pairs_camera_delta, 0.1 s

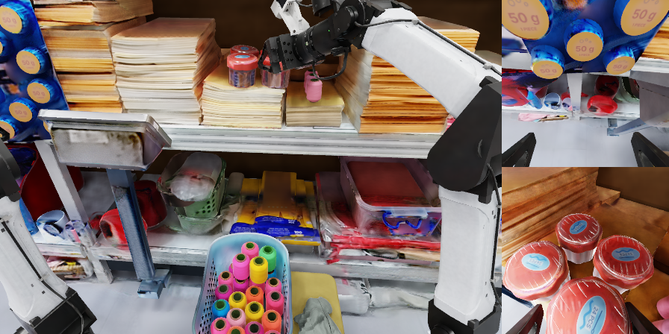R 57 -237 663, -52 -3 85, 81 -32 49, 79. L -552 -62 611, 9 3 100, 100 -3 -9, 94. Camera 305, -2 -85 -53

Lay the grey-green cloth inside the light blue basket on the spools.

R: position x=+29 y=+34 z=-48 rotation rx=-5.3 ry=+2.0 rz=+0.7 grip=-1 | L: position x=+0 y=+0 z=+0 grip=+1
